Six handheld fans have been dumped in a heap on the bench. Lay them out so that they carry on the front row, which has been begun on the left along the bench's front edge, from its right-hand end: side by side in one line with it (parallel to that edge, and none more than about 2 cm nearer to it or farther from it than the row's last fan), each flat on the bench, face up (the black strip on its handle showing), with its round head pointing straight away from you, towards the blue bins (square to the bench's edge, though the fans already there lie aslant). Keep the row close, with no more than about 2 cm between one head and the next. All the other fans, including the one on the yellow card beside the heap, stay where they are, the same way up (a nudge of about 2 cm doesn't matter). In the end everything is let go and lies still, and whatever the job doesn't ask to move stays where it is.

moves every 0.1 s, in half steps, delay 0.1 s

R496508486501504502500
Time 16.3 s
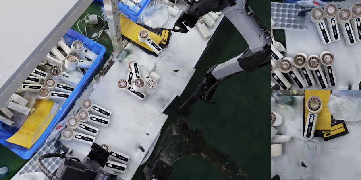C573 R546682382463590523553501585093 L456680242461588525555501583093

R491518473501506502500
R478544434496512505500
R464556402495516510500
R453570381490520515492
R446572381489526521492
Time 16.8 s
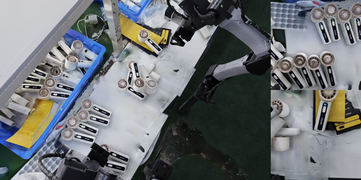C573 R542696362465592516551504586088 L456680242461588525555501583093

R437572384487532524492
R430572385486534527500
R426572386486538527495
R424576390483542527500
R428562408484544528500
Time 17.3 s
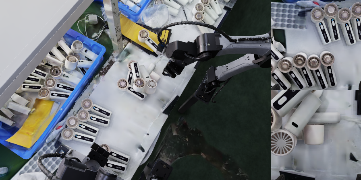C573 R534716334462592512557513581080 L456680242461588525555501583093

R433550424484542528500
R446524449488538526500
R454508467491530524500
R468494486493522519500
R483488499494514513500
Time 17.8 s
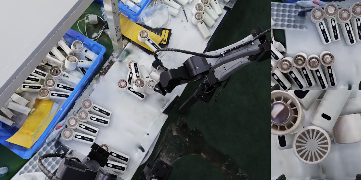C573 R527722324456589512566523571080 L456680242461588525555501583093

R489488502496510509500
R493490504499508505500
R492490502500506507500
R493490504500504507500
R493490504501504506500
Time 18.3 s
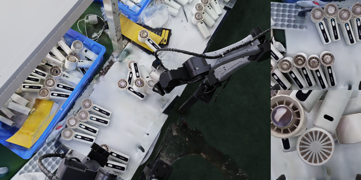C573 R527722324455589512567525570080 L456680242461588525555501583093

R493490504501504506500
R493490504501504506500
R493490504501504506500
R493490504501504506500
R494492501500504504500
R494492501
R496492500
R496494500
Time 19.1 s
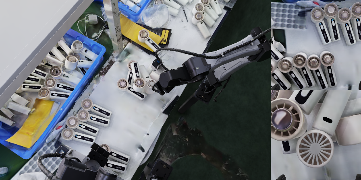C573 R526721325455588513568525569080 L456680242461588525555501583093

R496494498
R497494499
R496494500
R497494499
R496494498
R496494498
R497494499
R484510496498498504500
R473528493498496504500
R465548496
R463566497
R461566501
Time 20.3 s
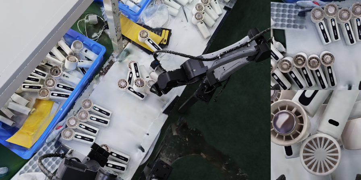C573 R522728324454588513568526568080 L456680242461588525555501583093

R461558501
R465542500498494504500
R473532498498494504500
R484516500498496501500
R494508501
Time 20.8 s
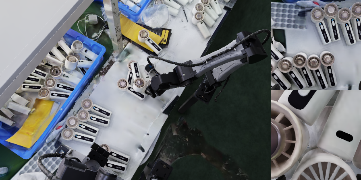C573 R518734325452587513568527568080 L456680242461588525555501583093

R499506503501498497460
R501506502501498497460
R500506500501498497460
R500506500501498497460
R500506500501498497460
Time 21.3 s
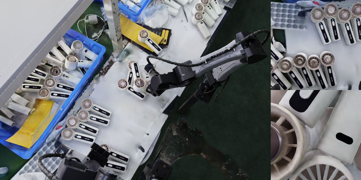C573 R518734325452587513568527568056 L456680242461588525555501583093

R500506500501498497460
R499472498501498502490 L503498520510504508500
R501438497502498508490 L506498536521510515500
R513396490501500509490 L514494573542522535495
R521360485499502510490 L517482602562534551495
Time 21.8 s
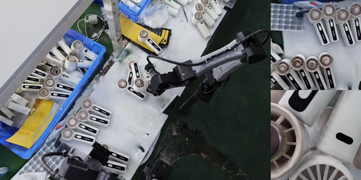C573 R519727324452587513568527569056 L459685247457584535560497580090

R516344472483504506490 L526466627579546564493
R514354466467508496490 L525446642589556573495
R500364458438512491490 L534432645591566576493
R486368446413514487490 L550420643590572579495
R457368437390508492490 L569412629588578580494
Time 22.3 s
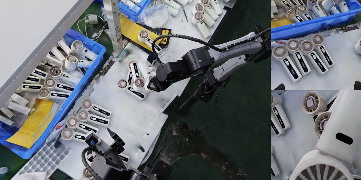C573 R515696317448585490570549551057 L469690270457541580586491551079

R436362422375500499490 L588406618588582583500
R433360409370482502490 L599414597581582579494
R434350402369470505490 L607422584576580578500
R441354407383460508490 L607428561568574573500
R454356416397454511490 L604438544560566569500
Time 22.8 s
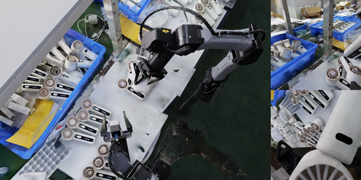C573 R501678309450563441573568510057 L482688287488500599599508512073

R472378435421458513490 L587438520550550559500
R487398452441464515490 L572434503543536551500
R500436469463476508490 L545430489536518539500
R505466481479484504490 L524446490523508526500
R504476488488490503490 L512468493513502513500
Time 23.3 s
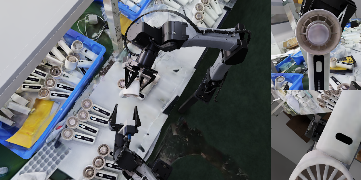C573 R496669301459541419573568498057 L491682291512479597595532495073

R502478492489492505490 L507482496507502508500
R505476492490492506490 L505486497505502504500
R505474492491492508490 L505488497
R505474492491490508490 L505490497
R505474492491490508490 L503492498
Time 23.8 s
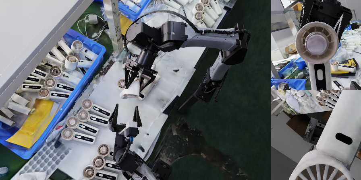C573 R496669301459541419574567497057 L492681290513478597594533495073

R505474492491490508490 L503492498
R505474492491490508490 L503492498
R505474492491490508490 L504492500
R503476493494492509490 L504492500
R502480496495494508490 L504492500
R501486497497496507490 L503492498
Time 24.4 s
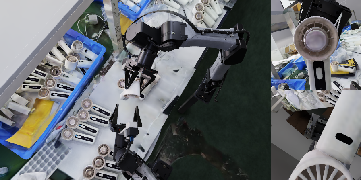C573 R497667300461538416573568497057 L492681290513478597594533495073

R500492500499498505490 L502492499
R500492500 L502492499
R498494501 L503492498
R498494501 L503492498
R498494501 L503492498
R498494501 L503492498
R498494501 L503492498
R498494501 L502492499
R500494500 L502494499
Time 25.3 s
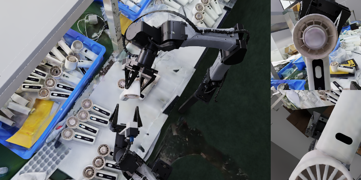C573 R497666300461537416573569497057 L492680290514477596594533495073

R500496500 L500496500
L500496500
L500496500
L500496500
L500496500
L500496500
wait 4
L495494519503498501494
L490490537506496499494
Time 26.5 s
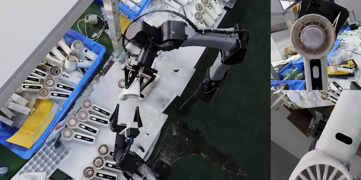C573 R496666300461537416572570497057 L493680291515477596594534494069

L488494557503496493500
L482502567499492491500
L486498562499490494500
L487498559498490497500
L485500544496488498500
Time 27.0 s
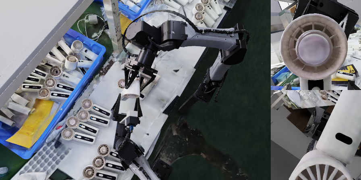C573 R496666300461537416572570497057 L494678301516475596595530492067

L484506535495488499500
L487510517495492499500
L491510505497496499500
L492512502497496499460
L492512502497496499460
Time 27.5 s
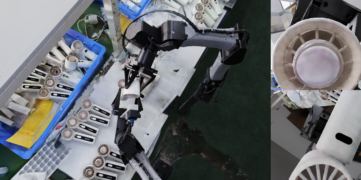C573 R496666300461537416572570497057 L493677304514476596595530494043

L493512504498498501465
L495512503498498501474
L495512503498498501474
L498512504497498499474
R502500499500500500528 L496512505
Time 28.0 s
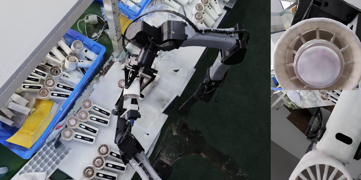C573 R496666300461537416572570497058 L493677304514475596595530494038

R500500500500500500528 L495512503
R500500500500500500524 L495512503
R500506500 L497508502
R501510502 L497506502
R501510502501502495500 L496506500
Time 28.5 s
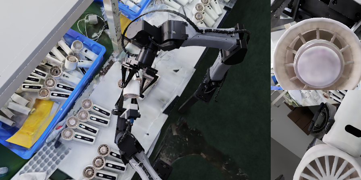C573 R496664300461535415570572497083 L493678305513477596595529494038

R510498517501500497500 L496504500
R520486530499498498500 L496504500
R523508580511506491500 L496504500
R522536618521514480500 L496504500
R506644637541522452492 L487508498496492493490
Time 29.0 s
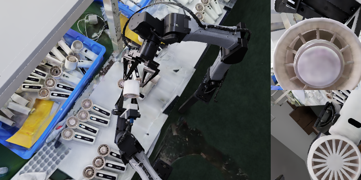C573 R498659311456535417565576497083 L493678305513477596595529494038

R488750638555524425492 L477512497491484485490
R497810630566518404490 L463548497472474461490
R517816632570512399494 L452578494457464442490
R539754622566504413493 L439612484442454428490
R553696610560496426500 L433640478432446419490
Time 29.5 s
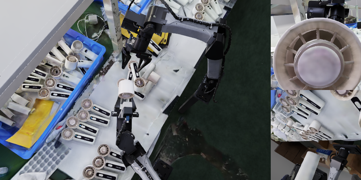C573 R495705338471577443591541509068 L486688304493496600600503507038

R556638581546492441500 L437668454422438418490
R554600558534492451500 L446680434417434422490
R546564530519494463500 L461676405412432429490
R541542513512498469500 L472668384410430437490
R535534504507500473500 L488658360405432448490
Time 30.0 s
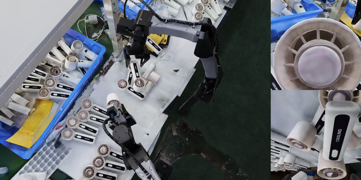C573 R497716346483588455595527516067 L479721289469557576582474552038

R534532503503500475500 L500652343400434455490
R533530501503500475500 L508622348409444466490
R533530501502500473500 L511594356417452475490
R535530500502500473500 L509556387438466486490
R533530501502500473500 L504526418456476494490
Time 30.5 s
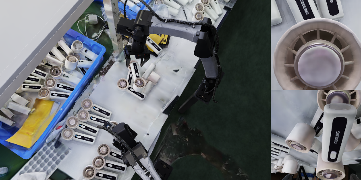C573 R498716346483588456595526517067 L481741266469590531559493580038

R533530501503500475500 L503512451475486497490
R532530502502500476500 L505510469487492498490
R531530500502500476500 L501506483493494500490
R532530499502500476500 L500504488496496500490
R532530499502500476500 L500502488494498501490
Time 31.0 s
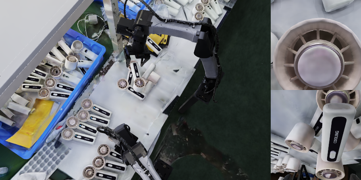C573 R498716346483588456595526517067 L482743262470593522555498584038

R532530499502500473500 L500504488494498501490
R533530501502500473500 L500504488494498501490
R533530501501500474500 L500504488494498501490
R532532499502500476500 L500504488494498501490
R532532499502500476500 L500504488494498501490
R532532499502500476500 L500502488
R534532498502500473500 L501502490
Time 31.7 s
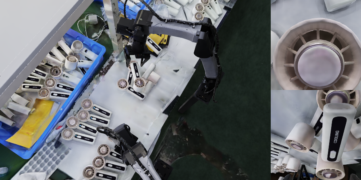C573 R498716346483588456595526517067 L482743261469593520554500584038

R535532500502500473500 L501502495
R535532500501500474500 L500502496
R532532499501500474500 L501502497
R532532499501500474500
R532532499501500474500
R532532499502500476500
R532532499502500476500
R531528500502500476500
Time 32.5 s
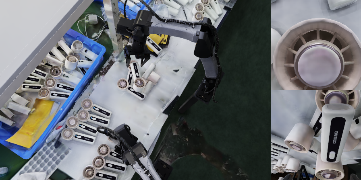C573 R498717346484588456595525517067 L482743260469593520554500584038

R529526498500500477500
R529526498501500478500
R525524499502500480500
R525522499502500480500
R525522499502500480500
R525522499500500481500
R525520499500500481500
R524520497500500481500
R525522499500500481500
R524522497500500481500
R524522497500500481500
R525522499500500481500
R525520499500500481500
R530550491503498475500 L489508502503500501490
R537578484506498468500 L480518503505500501490
R535590476508498471500 L476528503
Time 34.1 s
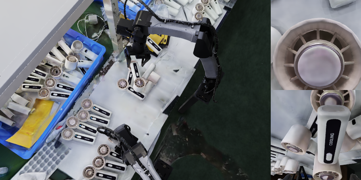C573 R500722346490590457597520517067 L481746259469593519553501585038

R526588470509498480500 L475534508507504503490
R515574470509500488500 L482524513507506503490
R509560476506502491500 L487516517508506502490
R507540484508504493500 L489504516508504502490
R510528489506504491500 L491500512507502503490
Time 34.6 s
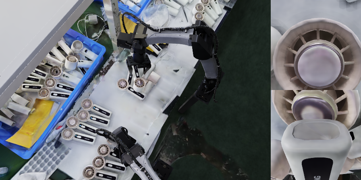C573 R501733341493590458597517520067 L479750259468593519553501585038

R511512491502504492500 L495500508
R512502493497504495500 L497500507
R515502493498504492460 L497498507503502501515
R519502493497504490460 L497498507503502501515
R523504491497502488465 L497498507503502501513
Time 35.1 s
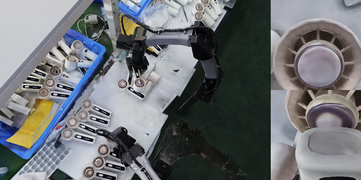C573 R499734341490590458596520519039 L479750259467592520553501585052

R524504490499502487475 L499500505
R524504490499502487474 L498500504
R524504490499502487474
R529476490496502486490 L500476504503502501500
R533450485495502484490 L502450508505502501500
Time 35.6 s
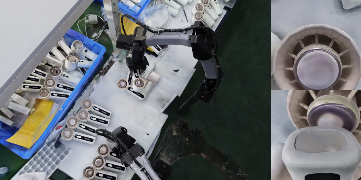C573 R499733341491590458596519519039 L479749259467592520553500585052

R530422484501492486490 L504412500502502503500
R525402483507482489490 L504384491500500504500
R524410467515454498490 L501378467496500498500
R532434448523426503490 L502388442491500489500
R538474435526402505490 L481412411484500482500
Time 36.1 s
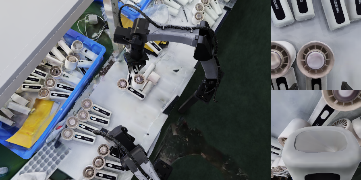C573 R497715336491593463588525541039 L475725257461589524551499586052

R534502437529390506490 L465432392483502475500
R520518444532382514490 L458442392486508478500
R501522448534376521490 L458444408490518480500
R497520448533374524490 L469448437496526486500
R497518448533372524490 L471452457501528490500
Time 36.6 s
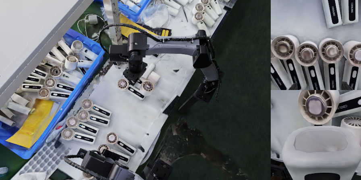C573 R498715323499597476540523589039 L462713237466593515544502590052

R497518448533370520490 L486468478504528491500
R493520450535370519490 L497478490504524491500
R492520449536368518490 L502490503504518495500
R495520449537368515490 L502496508503512498500
R492516449539368514490 L501498509506508499500
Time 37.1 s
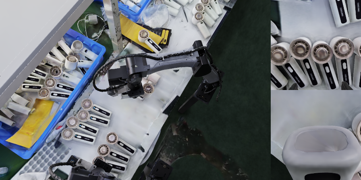C573 R497717307497600493452505588039 L459709233469594517552502585052

R488514449541370513490 L501498509506506499500
R489516448541370510490 L501498509506504499500
R489516448543370509490 L501498506506504499500
R489516448546370507490 L501498506506504499500
R488516449548370506490 L501498506506504499500
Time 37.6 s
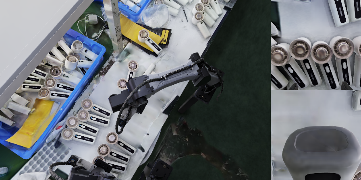C573 R496719293488599506404487524039 L459709232469594517553502585052

R486514446550370505490 L501498509506504499500
R486514446551372504490 L501498509506504499500
R486522446556374503490 L501498506
R486528446559374501490 L501498506
R487564452560382499490 L500498504
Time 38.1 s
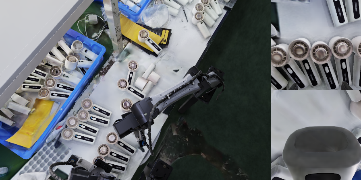C573 R494722280477596515413487452039 L459709233470594518554501584052

R487598456561390496490 L500498504
R489604478547424500490 L500498504
R485594495531454505490 L501498506
R482566504518476510490 L501498506
R479540504512488512490 L500498504
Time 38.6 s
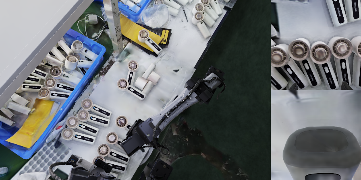C573 R496741273472593522445503417039 L459709233470594519554501584052

R482516501505494509490
R488510503500500504490
R496510509
R501510513505500497490
R503508517508500498490
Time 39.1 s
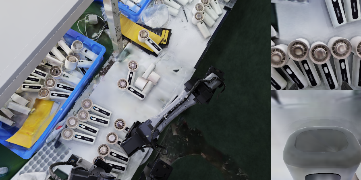C573 R493743271468593518447499415039 L459709233470593519554500584052

R501506518508502498490
R501506518509502499490
R504506518509502499490
R503506520509502499490
R503506520511502498490
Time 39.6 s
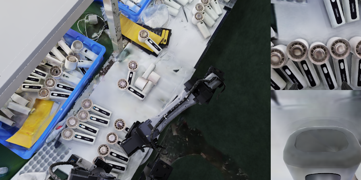C573 R493743271468593518447498415039 L459709234470593520554499584052

R503504520511502498490
R503504520509502499490
R503504520509502499490
R503504520511502498490
R503504520511502498490
R505514523510502489490
R507524524511502479490
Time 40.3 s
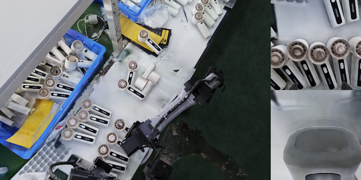C573 R493743271469594518447499415039 L459709234470593520554499584052

R505534520507502477490
R506546517507502477490
R512546516507502481490
R510540513507500489490
R509518511506500494490
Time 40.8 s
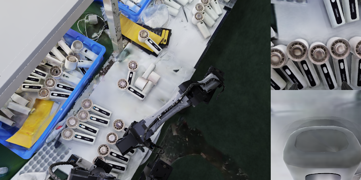C573 R492749271477596516446501416039 L459709234470593520554499584052

R506504510506500499490
R507506512508500498522
R507506512508500498522
R507506512508500498519
R508506514510500497500
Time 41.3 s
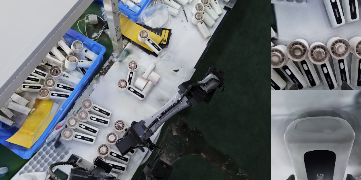C573 R492749271476596516446500416059 L459709234470593520554499584052

R511506514509500495500
R510506513507500496500
R515478510508500498500
R521450508507500496500
R526422508509502495500
R525400510509506495500
R525386537507536503500
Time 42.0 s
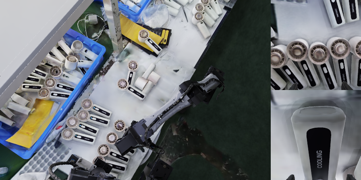C573 R491739270475596515445499416059 L459709234470593520554499584052

R529390567502566508500
R530440585498596508500
R528468584489612513500
R520480586485624521500
R516484584481630526500
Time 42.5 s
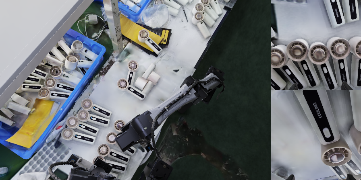C573 R495727280478595522413491452059 L459709234470593520554499584052

R510482574479632531500
R508482568478632532500
R508482568477632535500
R509484569479632534500
R509484569480632536500
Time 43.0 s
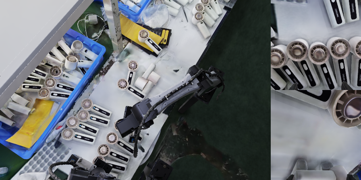C573 R497726294482595527410473535059 L459709234470593520554499584052

R508482568481632537500
R510484566483632538500
R511482568483632538500
R511484568484632540500
R514484569484634540500
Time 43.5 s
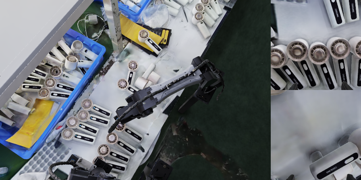C573 R499725305486594530468467589059 L459709234470593520554499584052

R513484567487630541500
R511484564489626540500
R511486557493610535500
R510486550495596531500
R508488540497572523500
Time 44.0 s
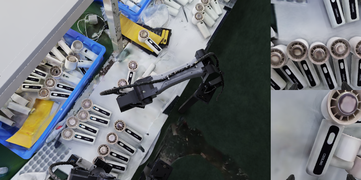C573 R501724314489594531536475590059 L459709234470593520554499584052

R507490531500552519500
R506492517500532512500
R506498506499518505500
R505496504499512503500
R505496504501508502500
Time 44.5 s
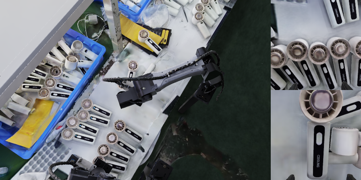C573 R501724315489595530550479584059 L459709234470593520554499584052

R504494507501506502500
R504494507503506501500
R504494507
R503494510503506501500
R503494510
R503494510
R503494510
R503494510504504502500
